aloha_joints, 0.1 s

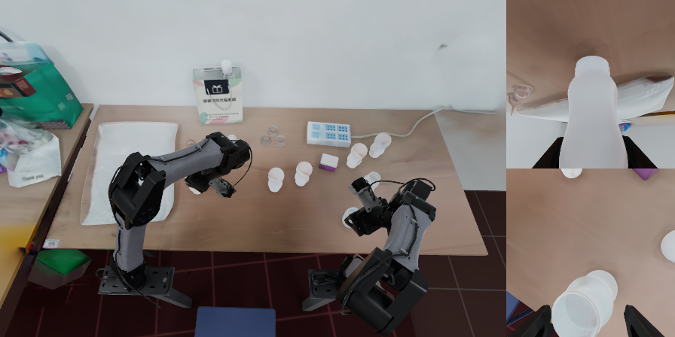R joints -39 61 38 -59 -27 -66, 184 -350 96, 37 30 -88, 51 -86 -7, 70. L joints -43 117 90 -80 -34 64, 304 161 104, 21 59 -78, -92 38 3, 53. Camera -134 -46 914, 51 1 -86, 2 -100 -1
[-0.750, 2.044, 1.577, -1.395, -0.596, 1.125, 0.58, -0.673, 1.069, 0.660, -1.030, -0.470, -1.157, 0.76]

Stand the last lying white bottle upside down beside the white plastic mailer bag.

[-0.749, 2.054, 1.544, -1.325, -0.588, 1.118, 0.52, -0.673, 1.105, 0.579, -0.853, -0.471, -1.168, 0.75]
